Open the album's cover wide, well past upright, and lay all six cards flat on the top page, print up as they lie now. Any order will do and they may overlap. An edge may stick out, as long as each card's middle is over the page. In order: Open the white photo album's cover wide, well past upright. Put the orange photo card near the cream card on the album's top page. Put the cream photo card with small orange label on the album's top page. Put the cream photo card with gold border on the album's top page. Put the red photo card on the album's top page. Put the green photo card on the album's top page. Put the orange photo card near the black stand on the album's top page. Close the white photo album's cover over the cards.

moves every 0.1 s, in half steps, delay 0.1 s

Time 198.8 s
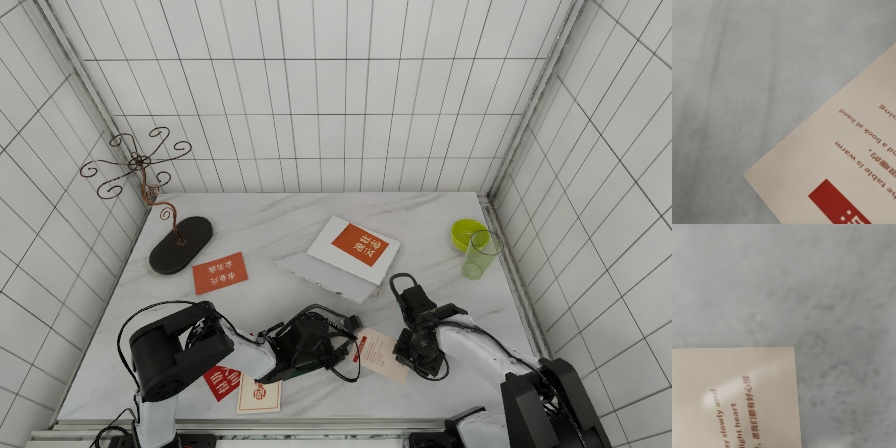C550 R540718324489599503587511451029 L509717341573554542541516410009

R499512502 L482582436476508525500
R493510507502498501500 L475582443476506525500
R488508511502498504500 L475582443476508525500
R486508515504498505500 L475582443476508525500
R481506519506498506500 L475582443476508525500
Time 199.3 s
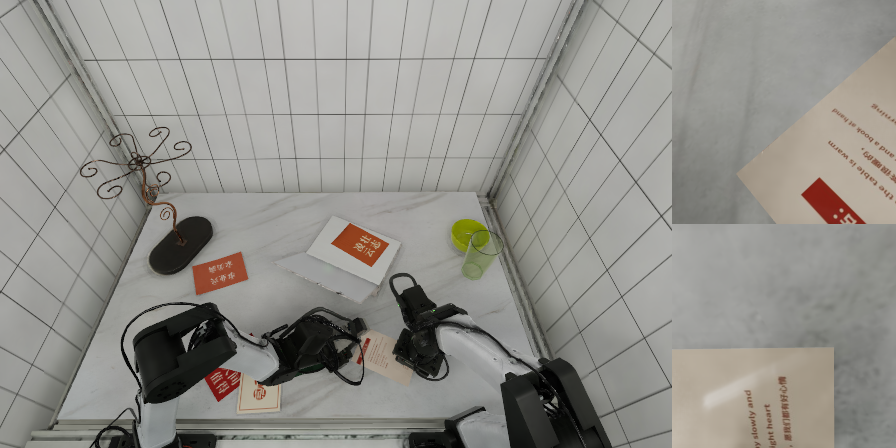C550 R540718324490599503587510452029 L511717339573554542540515410009

R478506524506498509500 L475582443476508525500
R474504526508498510500 L475582443477510528500
R471502529508498513500 L475582443478510526500
R470502531511498512500 L473582442478510526500
R470502531511498512500 L473582442478510526500
R470502531511498512500 L473582442478510526500
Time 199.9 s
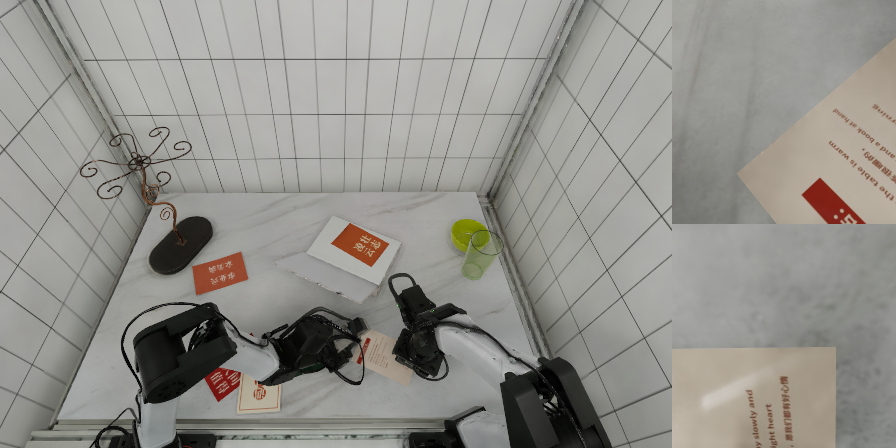C550 R540718324490599503587510452030 L511717340573554542541515410009

R470502531510498514500 L473582442478510526500
R470502531510498514500 L473582442478510526500
R470502531510498514500 L473582442478510526500
R470502531510498514500 L473582442478510526500
R470502531510498514500 L473582442478510526500
R470502531510498514500 L473582442478510526500
R470502531510498514500 L473582442478510526500
R468496531512498515500 L473582442476510525500
R464488534512498518500 L473582442478510526500
R459482533505498522500 L473582442478510526500
R457474534497496527500 L473582442478510526500
R456472531485492533500 L473582442478510526500
R455474528477488542500 L473582442478510526500
R455474525477478550500 L473582442476510525500
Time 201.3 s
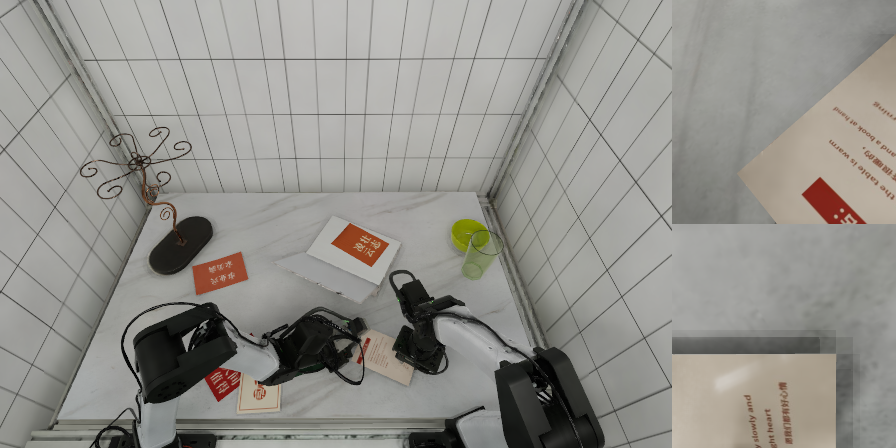C550 R540717324489599495587507450030 L511717340573554542541515410009

R454474523481470555500 L473582442476510525500
R454466520492468557500 L473582442477510528500
R455460518501472560500 L473582442477510528500
R456452517512480563500 L474580445478508526500
R457446518518486564500 L476578446478508526500
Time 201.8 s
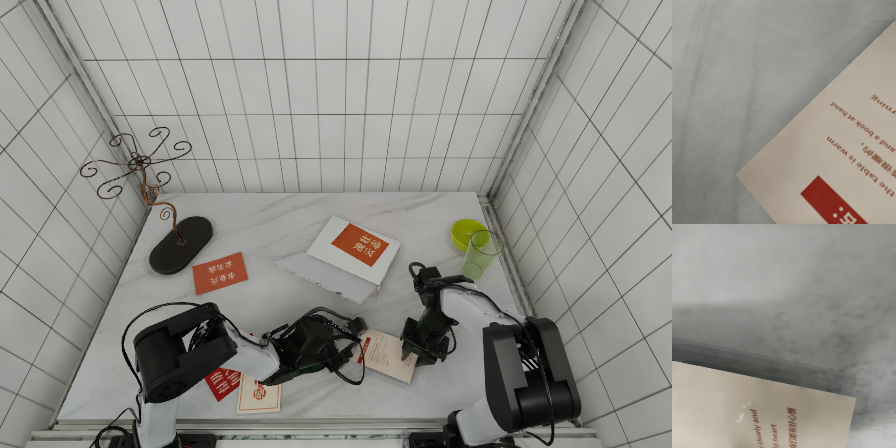C550 R540714325471593479589517457030 L511717340573554542541515410009

R455440521522492565500 L478576450481506526500
R458436520527494565500 L478572453482504524500
R456438519528494566500 L480572454482504524500
R456442517528494566500 L479570455482504524500
R458450509528492566500 L476572456482504524500
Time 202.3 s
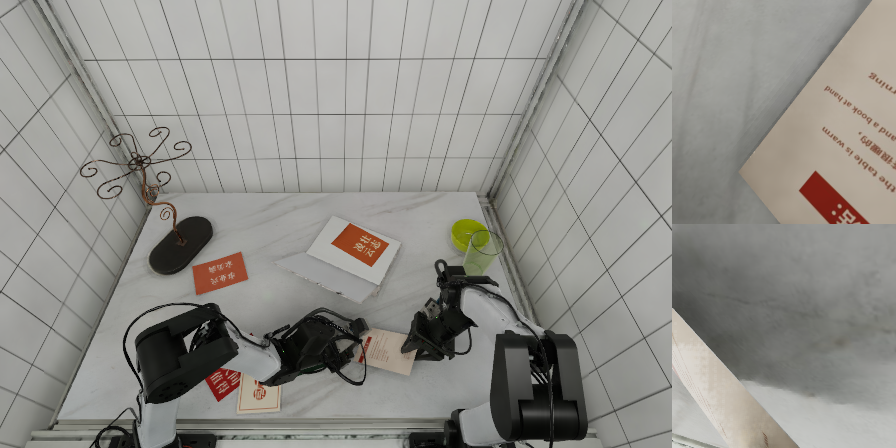C550 R537706327446583487580546462030 L512717339573554542541515410009

R463454502527494565500 L469570460482502524500
R467456500526494562500 L467570462482502524500
R467456500525494561500 L467570462482502524500
R471462500519494551488 L467570462482502524500
R474468500513496542488 L467572462482502524500
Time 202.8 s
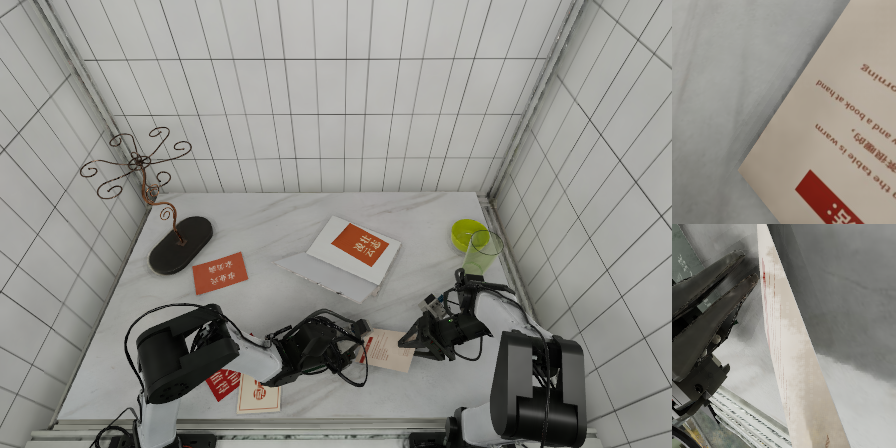C550 R534700328424565496563572472027 L513717339573554542540515410009

R479476499509498530482 L467570462482502524500
R484480499506500523488 L469570463482502524500
R487484498502500518495 L467570462482502524500
R488486500501502517500 L467570462482502524500
R488488500499502516500 L466570464484502525500
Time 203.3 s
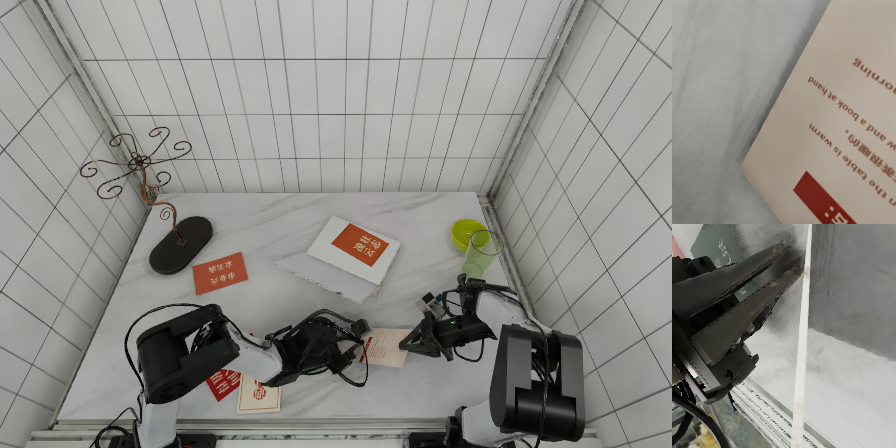C550 R533698327418558497557579477004 L513717339573554542541515410009

R488488500499502516500 L468570465484504525500
R488486500500502514496 L468566465485504523500
R488484500500502514500 L470562466485502523500
R487476501499502516500 L476542470488502518500
R482466505502502518500 L482520476490502515500
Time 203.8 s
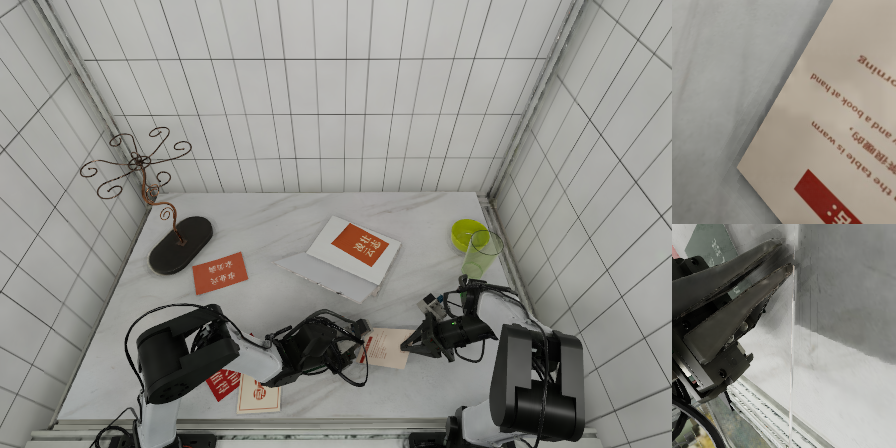C550 R534699327419559497558578476001 L513717339573554542541515410009

R482454505502502518500 L487494484493500510500
R482444505502502518500 L491468492497498505500
R483448508505504518500 L494468494
R485446509505504518500 L490454501
R487446508505504518500 L486446507501498498500
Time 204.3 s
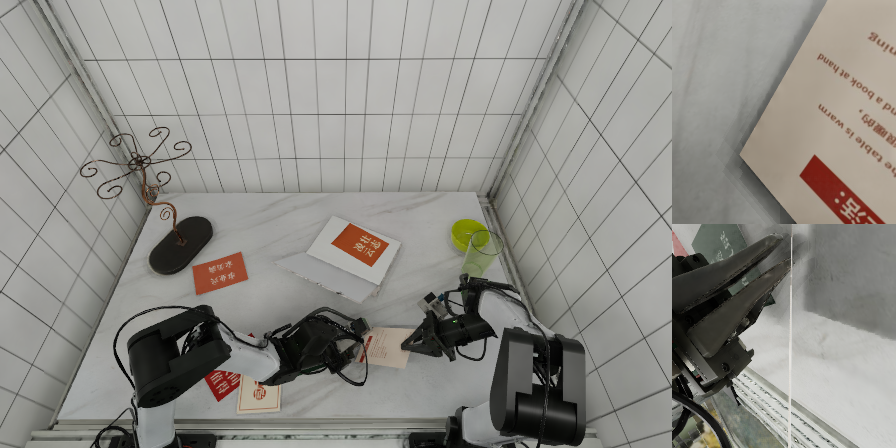C550 R533696326419558496557578475001 L512716338571557542541515410009

R489444510505502518500 L481440511
R490448508505502518500 L482440512
R491456503505502515500 L481448514502498497500
R492462502503502514500 L483458511
R493464503504502512500 L485460509
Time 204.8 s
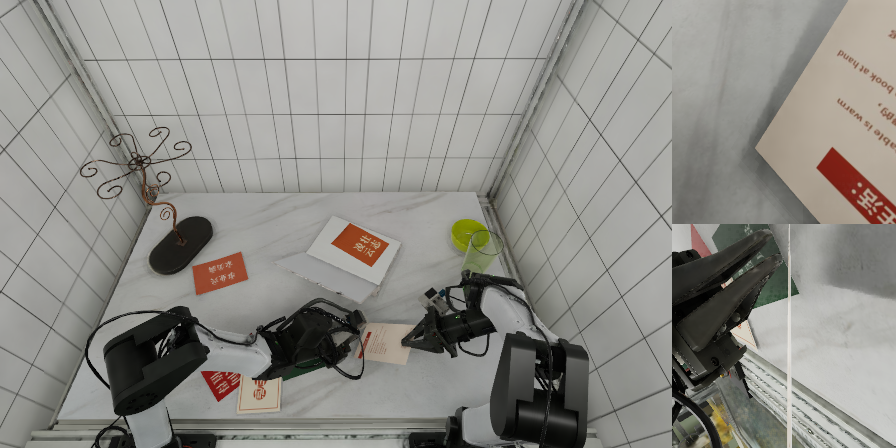C550 R533691326418557496556579476001 L509709340570557542542514410009

R494466506506502513500 L486460507504498498500
R494468506506502513500 L486458510
R495468504504504512500 L486458510
R494470506504504512500 L487464508
R493472507507502512500 L491468506
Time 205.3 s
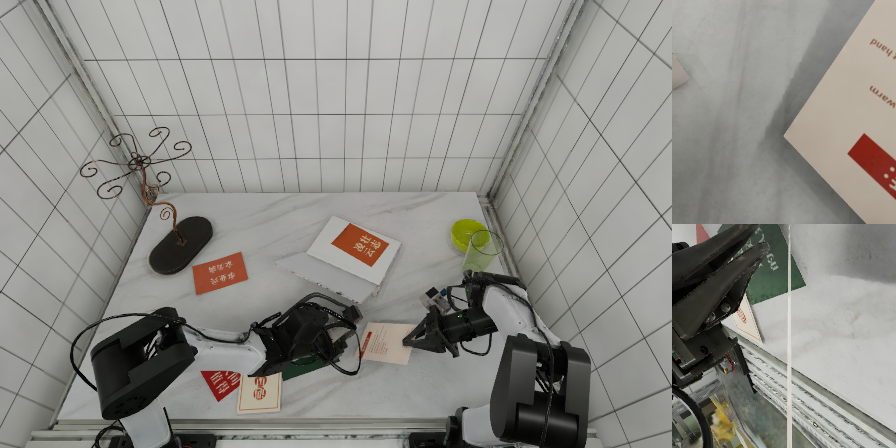C550 R533689326418556495556579475001 L507707341570558543543514411009

R493474507507502512500 L493470503
R495476508507502512500 L495472504
R493476507505502510500 L495470504
R495476508505502510500 L497470505
R493478510505504510500 L497470505505500496500
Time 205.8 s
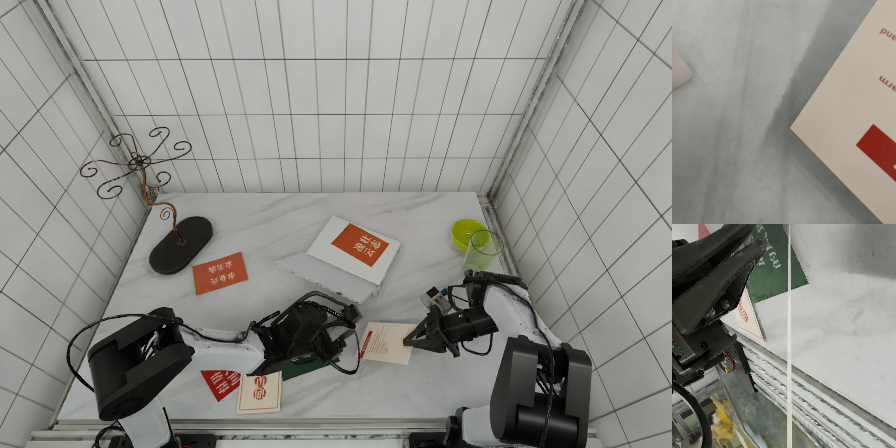C550 R533688326417556495556579476001 L506707341569558542543514411009

R493478507505502510500 L497468505505500496500
R493478507504504512500 L497468505505500496500
R493480507504504512500 L497466505505500496500
R493480507505502510500 L498466506506500494500
R493480507504502512500 L498466506506500494500
